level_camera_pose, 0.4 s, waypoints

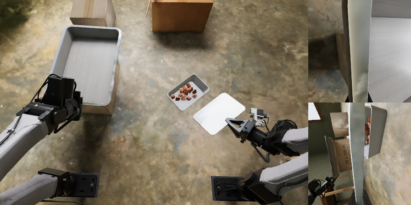R 303 736 191, -72 31 62, 19 95 -24, 6. L -298 657 247, -12 87 48, 8 -47 88, 9. Camera 879, -1 94 35, 100 1 0
R576684298428531562519595476006 L425664312488587548508453588009

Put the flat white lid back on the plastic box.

R576684298428531562519595476000 L425667312487587548508453588000
